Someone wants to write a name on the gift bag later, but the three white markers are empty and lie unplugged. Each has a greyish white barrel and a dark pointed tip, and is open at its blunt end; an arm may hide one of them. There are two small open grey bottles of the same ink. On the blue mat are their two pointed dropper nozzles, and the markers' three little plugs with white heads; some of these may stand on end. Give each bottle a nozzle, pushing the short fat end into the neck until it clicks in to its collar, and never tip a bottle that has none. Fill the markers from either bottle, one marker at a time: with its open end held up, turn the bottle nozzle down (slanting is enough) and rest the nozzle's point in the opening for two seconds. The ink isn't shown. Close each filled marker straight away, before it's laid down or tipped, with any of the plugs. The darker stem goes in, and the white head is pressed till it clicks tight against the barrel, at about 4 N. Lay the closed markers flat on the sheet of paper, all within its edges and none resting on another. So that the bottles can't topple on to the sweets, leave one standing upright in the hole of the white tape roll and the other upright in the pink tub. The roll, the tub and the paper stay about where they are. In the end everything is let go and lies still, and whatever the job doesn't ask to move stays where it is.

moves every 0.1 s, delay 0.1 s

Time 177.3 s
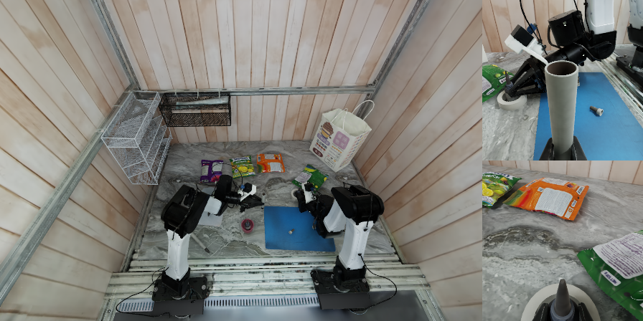C550 R569720382463533587592500539026 L523700355599511487487498401013

R500501500499500500522
hold
hold
hold
R503490489
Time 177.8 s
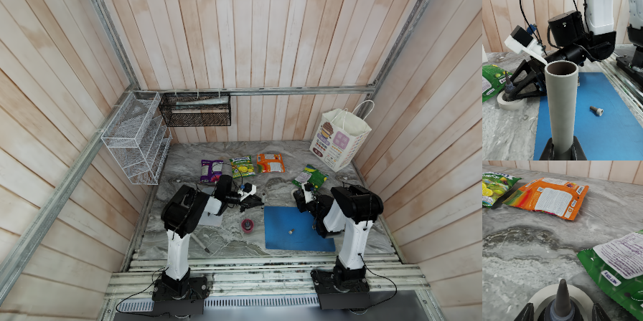C550 R569720382463533587592500539047 L523700355599511487487498401012

R506480480
R507476473494501505500
R507480472487502509500
R504495473478503512500
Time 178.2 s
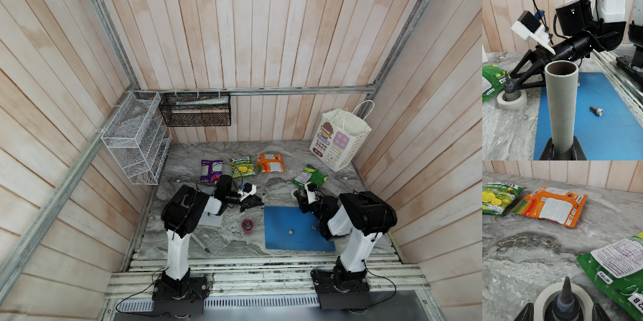C550 R570710378463531588593503538047 L523700355599511487487498401012

R501509470472504513500
R497522468467505513500
R496527468465506513500
R496524471466508512500
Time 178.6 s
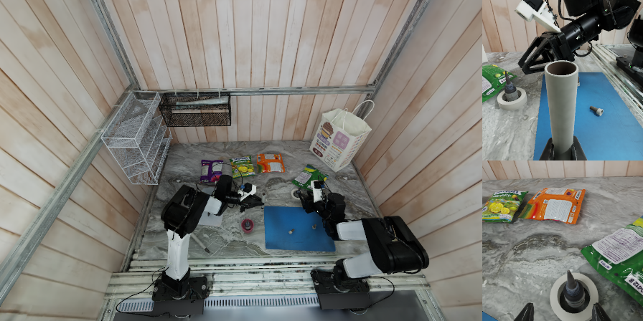C550 R571708371463544582593522531047 L523700355599511487487498401012

R494520473468509511500
R494518473469510509500
R495517472470512508500
R495515471470513506496
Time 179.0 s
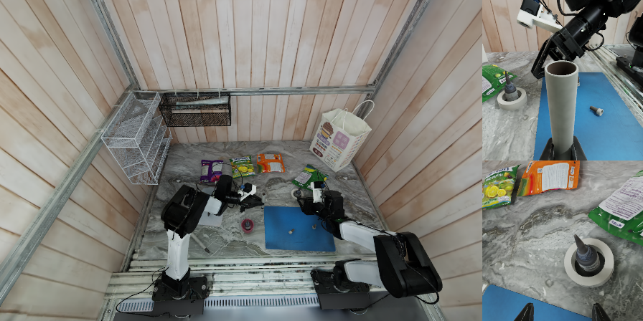C550 R568710365463560571591538516047 L523700355599511487487498401012

R496513472471514505500
R497511472472516503500
R497510472473517502500
R498509471474518499500
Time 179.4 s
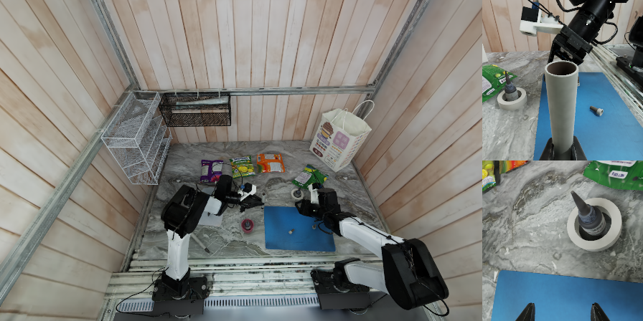C550 R565712359466575557589544495045 L523700355599511487487498401012

R499507471475520498500
R500506471476521496495
R500506471477521494495
R501508471478522491495
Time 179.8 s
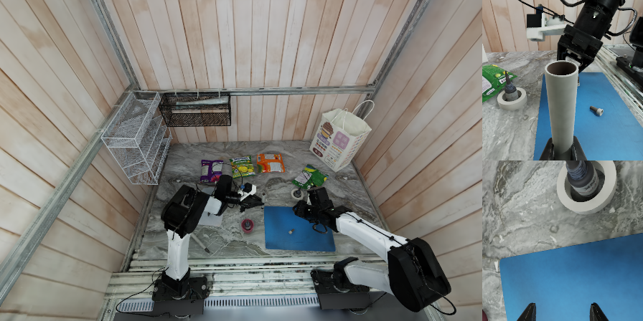C550 R561712352474586545587541472041 L523700355599511487487498401012

R502509471479522489500
R504508471482523487500
R506506471484523486500
R506504472487523485500
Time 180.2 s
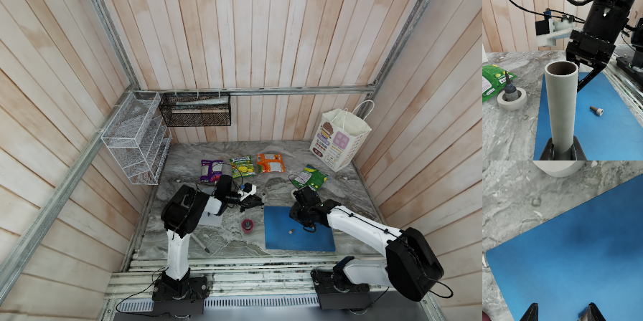C550 R557713345488594533583527452040 L523700355599511487487498401013

R506503473489522483500
R503503475492522482495
R502502476494522481495
R502501479497521481495
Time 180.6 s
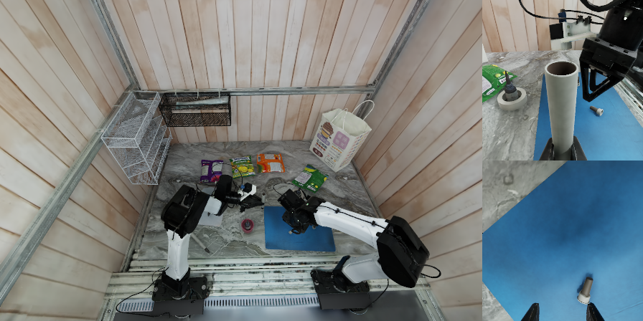C550 R552714338504597525576514436036 L523700355599511487487498401013

R505501481499519481500
R508500484500516482500
R513503488500512485500
R516504491500509487500
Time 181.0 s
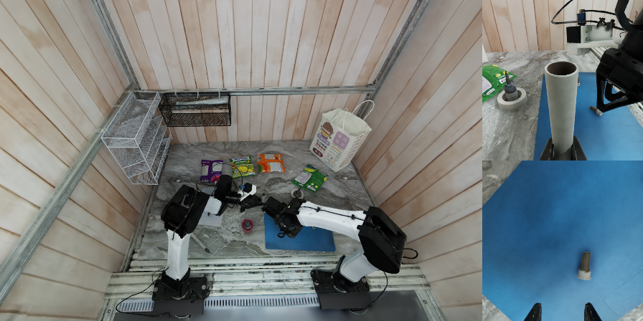C550 R548715334516596523568506427035 L523700355599511487487498401013

R518506493500506488500
R516507493500504489500
R514508493500502489500
R514508493500502490500
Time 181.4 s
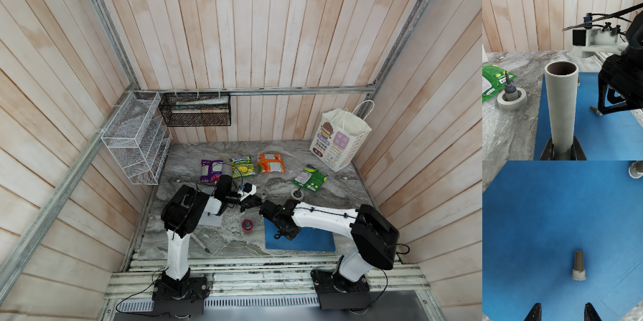C550 R548717333521595522563504422034 L523700355599511487487498401013

R514506494500501490500
R515504495500500491500
R515502496499500492500
R515502496499499492500
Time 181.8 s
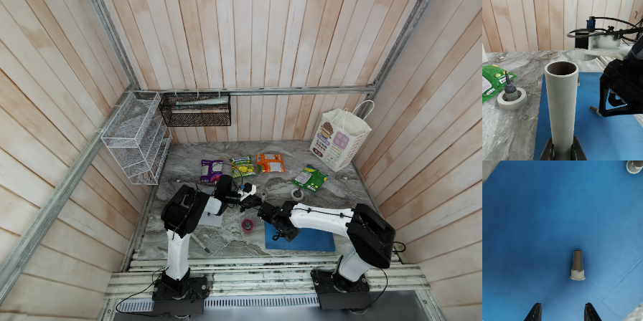C550 R548718333523595523561504421034 L523700355599511487487498401013

R516502495499499492500
R515502495499499492500
R514502495499499492500
R511501496498499494500
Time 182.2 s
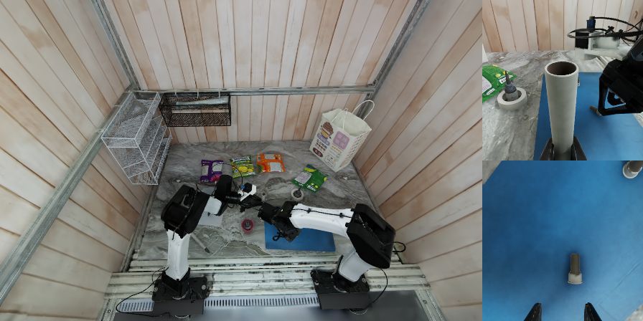C550 R550718332526594523562502421034 L523700355599511487487498401013

R508501496498499495500
R505500497499500497500
R503500498
hold
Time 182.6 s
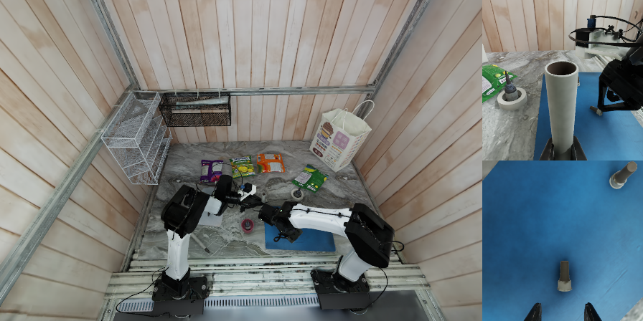C550 R552718332530593522562499422034 L523700355599511487487498401013

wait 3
R499507500
R499513500
R499516500
R496512503
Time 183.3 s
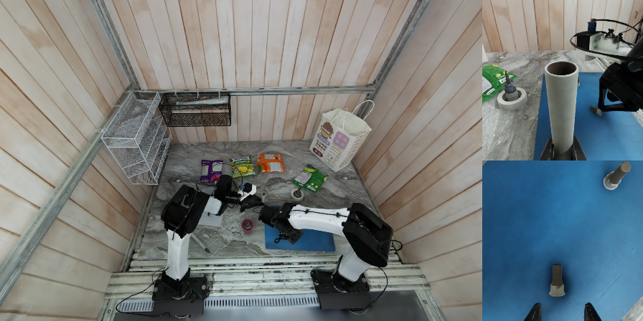C550 R554721330532592520562496422034 L523700355599511487487498401013

R494509505502499504500
R493508505502499504500
R495510505501499503500
R495508505
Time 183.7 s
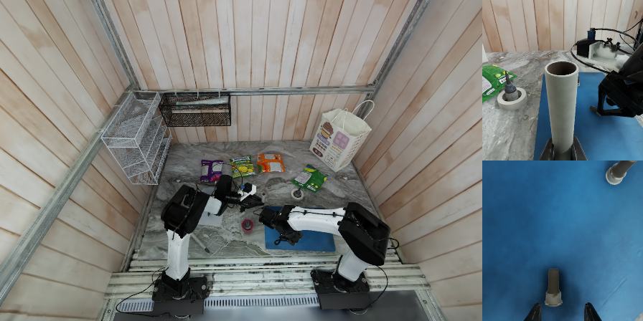C550 R554724330531593521562497422034 L523700355599511487487498401013

R495509505
R496509505
R496507505
R496505505
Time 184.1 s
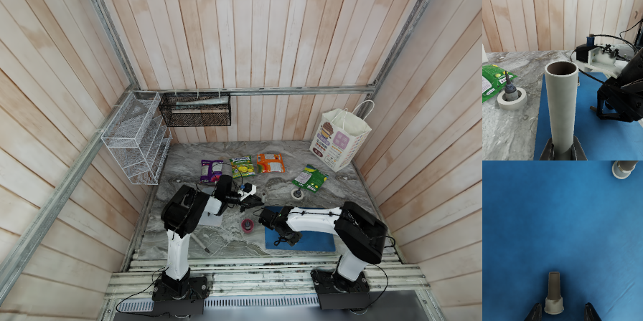C550 R554726330531593521562497422034 L523700355599511487487498401013

R495502505
R496501504
R497501504
R497501504
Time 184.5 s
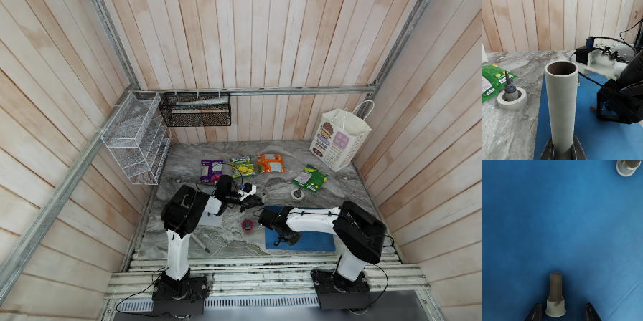C550 R553726331531593522562497422034 L523700355599511487487498401013

R497501503
R497501503
R497501502
R497501501
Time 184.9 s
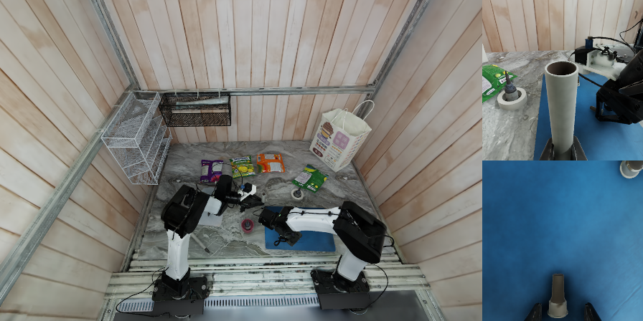C550 R553726331531593522563498423034 L523700355599511487487498401013

R497501501
R497501500
R498501500
R498501500
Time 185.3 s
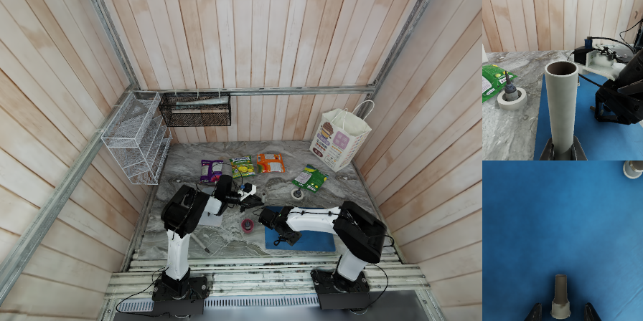C550 R553727332530593522563498422034 L523700355599511487487498401013

R498501499500501501466
R499501499500501501466
R501501497499500500486
R502501496498500499488
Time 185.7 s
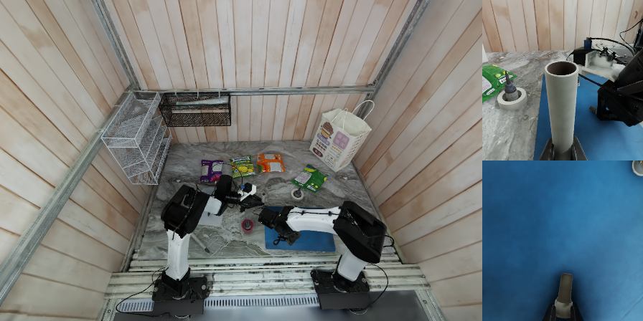C550 R552727333529593524563500422013 L523700355599511487487498401013

R502500496498500499488
R502500496499501499488
R502500496
R503500497
R503500497
R503500497
R503500497
R503500497
R503500497
R503500497
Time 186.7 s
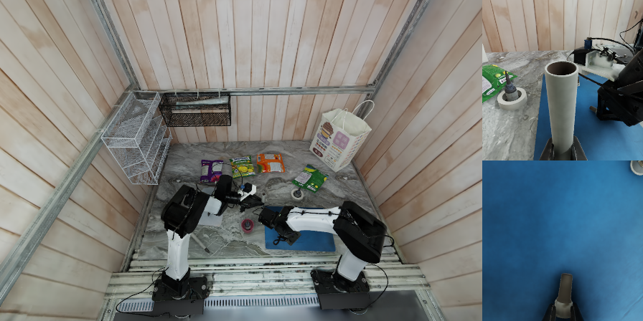C550 R552727332529593523562500422013 L523700355599511487487498401012

R502500498
R502500499
hold
hold
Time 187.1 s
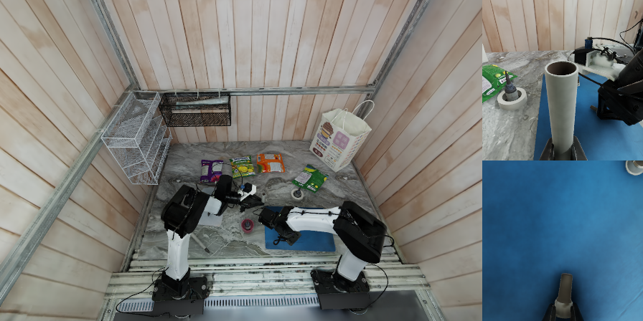C550 R553727332529593523562500421013 L523700355599511487487498401012

hold
hold
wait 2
R502490497499499501490 L513506496500505500490
R504480493 L526512492500511500490
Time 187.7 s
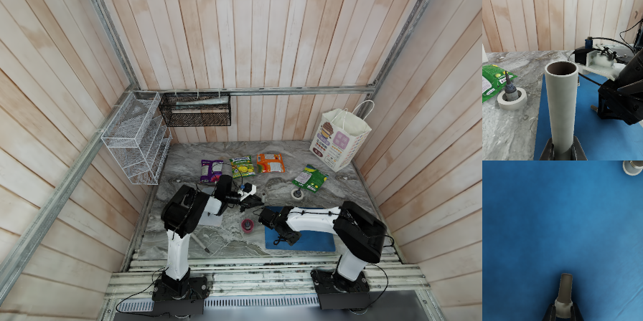C550 R553727331530593522562499421013 L523700356599511487487498401012

R504477493498499501490 L528513492500511500490
R499469495495501506490 L523513487499510500490
R495466496490503510490 L514511488498506500490
R487462502486504515490 L508509492499504500490
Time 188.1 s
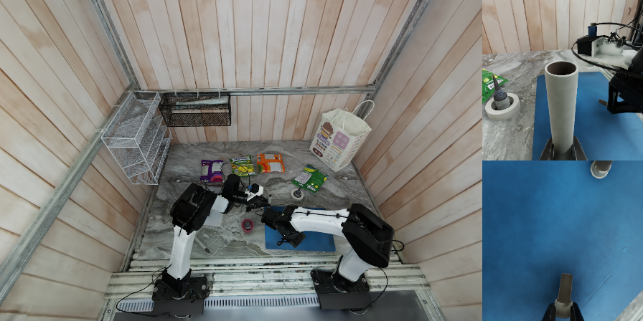C550 R555721327529595512561492421013 L530704355597511480480498402013

R484460507485505518490 L507508494
R481461510484503519490 L506507494
R481461510484502520490 L506507495
R481462510485502521490 L505507495
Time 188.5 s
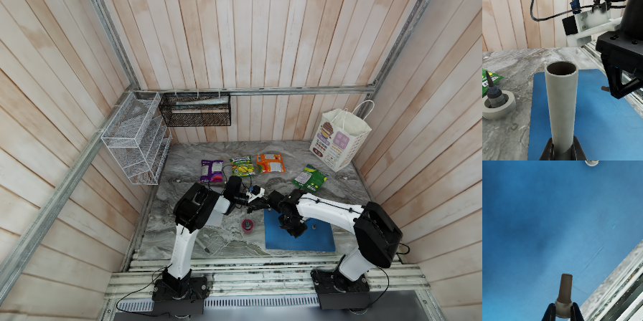C550 R552711330512599493555488418013 L531706355597511479479498402012

R481464510485501522490 L504507495
R482466510486501522490 L504506495
R481465512487501523490 L503507495
R480464514489502525490 L503508495
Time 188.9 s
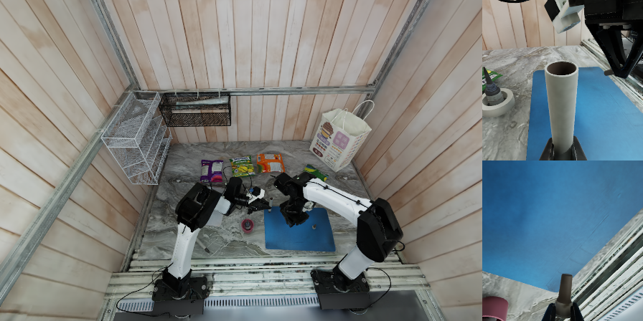C550 R548702333491597477553485416013 L531708354597511479479499402012

R479464515490502526490 L503508495
R479464517492502526490 L503508495
R478465518493502527490 L503508495
R478465520495503528490 L503506495
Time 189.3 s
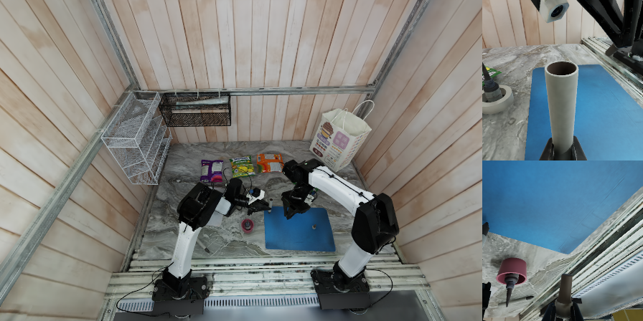C550 R544693338467589467551487415013 L531711354597511479479499402012

R478466522496504529490 L503504495
R478467525498504529490 L503502496
R476468527500505529490 L503501496
R476470529501505530490 L503501496
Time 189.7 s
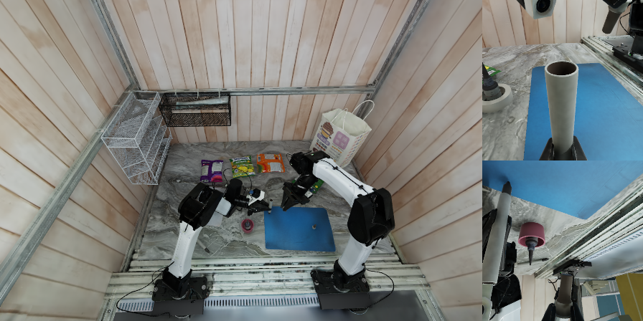C550 R539687344444575464547493412013 L532711354597511479479499402012

R477472529503506529490 L502501497
R481477525505504523490 L501501498
R484481524507505523490
R485485523508506524490
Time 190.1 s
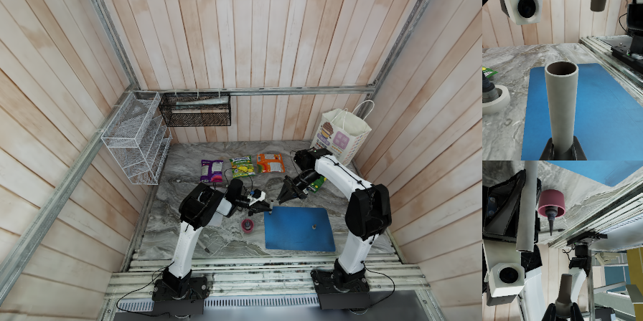C550 R535682348428560466542499409013 L532711354597511478478499402012

R487492520508504519490
R490497517508503513490
R490498515509501509490
R492501512507501506490
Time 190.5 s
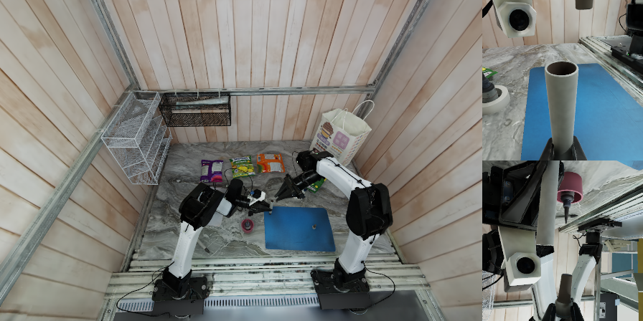C550 R533683351419551470538505408013 L532711353597510478478499403012

R493501510506500505490
R493502510506500504490
R492503509506500504490
R492504508505500503490
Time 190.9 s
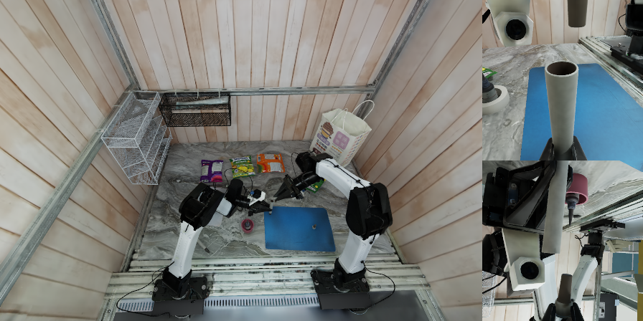C550 R533685352419550471537506407013 L532711353597510478477499403012

R492501508505500503490
R493498509505500503490
R494497508505500503490
R494497508505500503490
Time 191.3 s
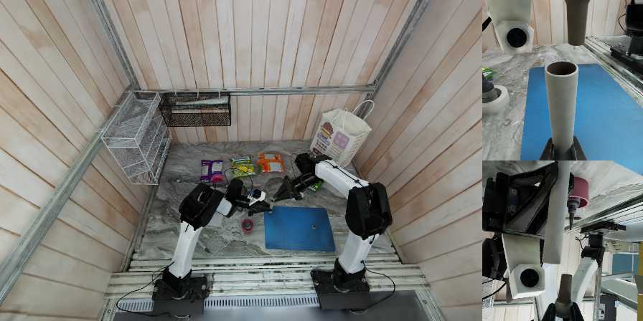C550 R532686352419550471537507408013 L532711353597510478477499403012

R494497507504500503490
R494496507504500503490
R495496506504500503490
R496496505503500502490
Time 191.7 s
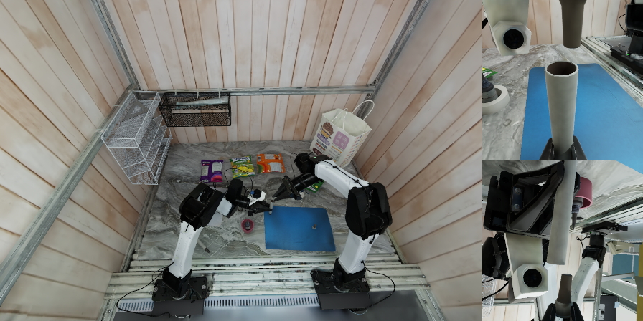C550 R531686353418549472537509408013 L532711353597510478477499403012

R498497504
R499497502
R499498502
R500498502
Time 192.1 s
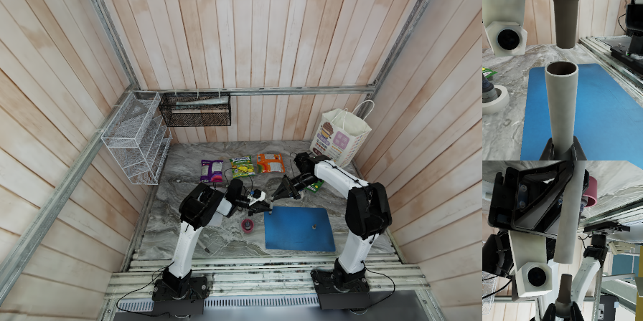C550 R531686353417549473537511408013 L532711353597510478477499403012

R500498501
hold
hold
hold
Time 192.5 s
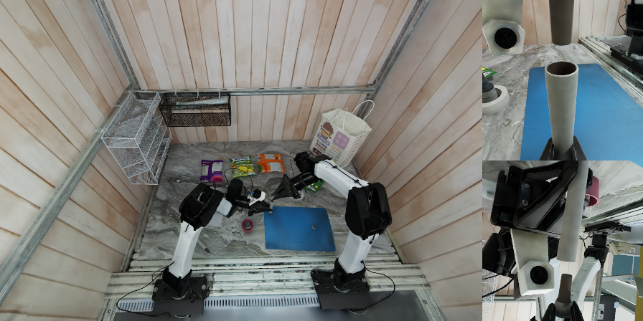C550 R531686354417549473537512408013 L532711353597510478477499403012

R499502500
R498505501
R498506501
R499507500
R500506499
R500506499
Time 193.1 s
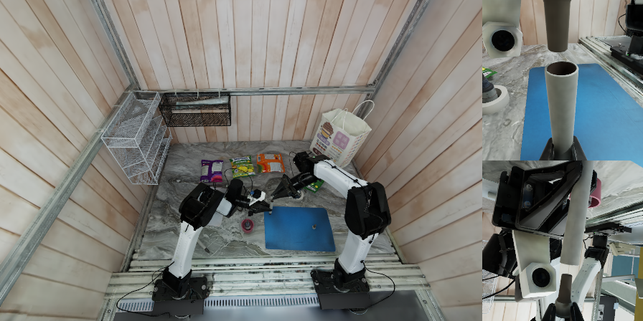C550 R530686354417549473537513408013 L532711353597510477477499403012

R500506498
R501506498
R501506497
R501506497
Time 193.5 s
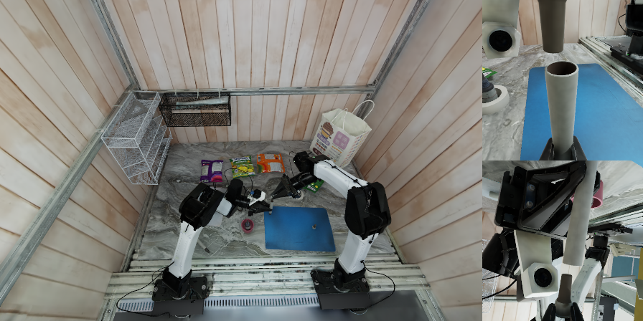C550 R530686355417549474537513408013 L532711353597510477477499403012

R501505497
R500503498
hold
hold
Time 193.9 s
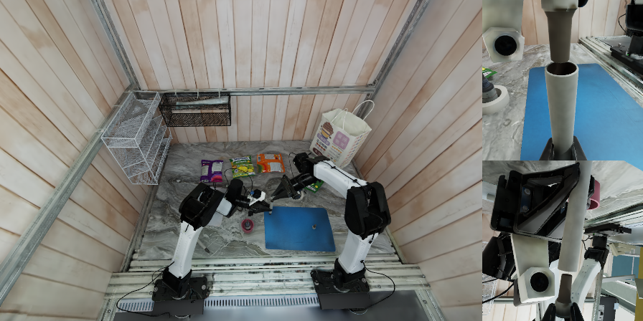C550 R530687354417549473537512408013 L532711353597510477477499403012

hold
R500503499
R500506500
R499506500
R500504501
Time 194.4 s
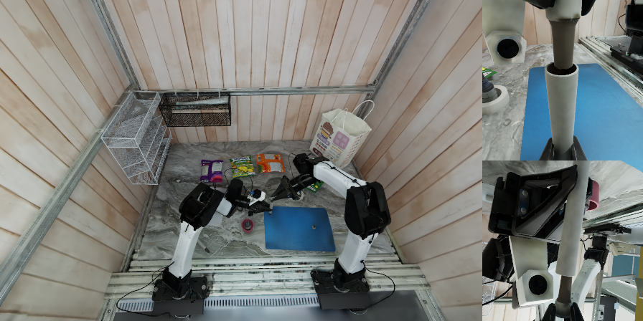C550 R530689354417549473537512408013 L532711353597510477477499403012

R500503501
hold
hold
R500504500
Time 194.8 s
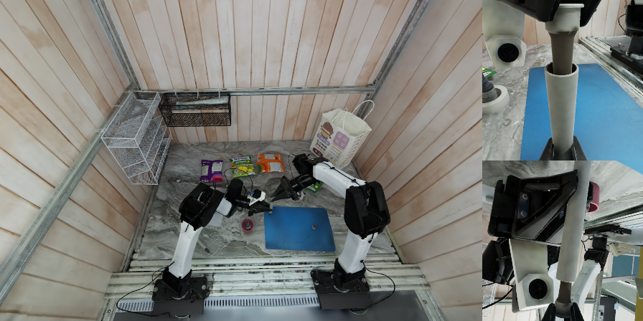C550 R530689354417549473537512408013 L532711353597510477477499403012

R500507500
R501509500
R500510501
R500507501
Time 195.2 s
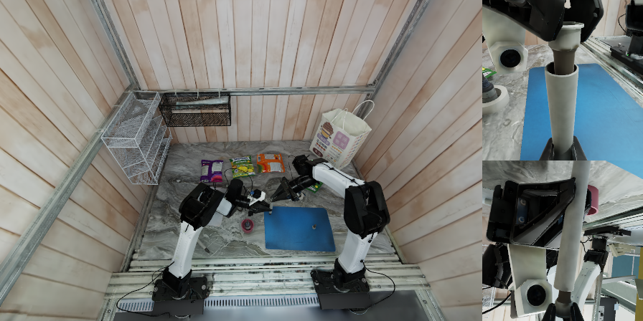C550 R530691354417549473537511408013 L532711353597510477477499403012

R501504501
R501501501501500500518
R501501501501500500518
R501501500501500500516
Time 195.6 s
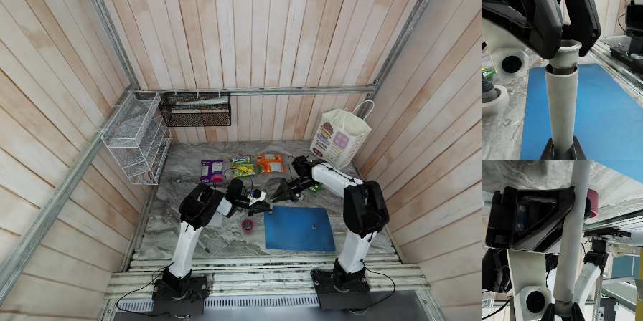C550 R530692354417549473537511408028 L532711353597510477477499403012

R501500500
hold
hold
R500493501
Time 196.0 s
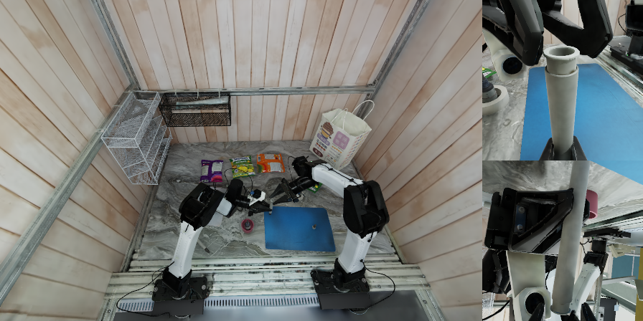C550 R530693354417549473537511408029 L532711353597510477477499403012

R500486501
R500484501
R500483501
R502488501494500497500
R503493501487500494500
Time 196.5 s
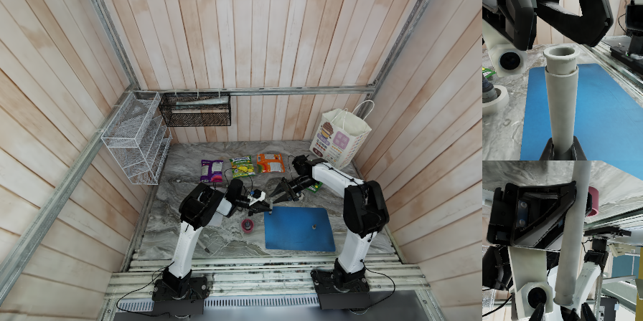C550 R530691354417549472537510408029 L532711353597510477477499403012

R503495501488500495478
R504500498490500496478
R504500494494500497488
R503498497497500497500
